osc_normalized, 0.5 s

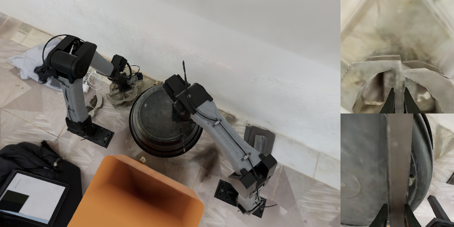R 208 -13 324, -1 -1 -100, 37 -93 1, 24. L 307 351 51, 12 -19 -98, -73 -68 4, 13. Camera 62 -13 997, 20 9 -98, 39 -92 0

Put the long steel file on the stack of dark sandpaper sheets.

[0.014, -0.250, 0.031, -0.015, 0.010, -0.027, 1.00, -0.054, 0.001, 0.378, -0.009, 0.003, 0.001, 1.00]
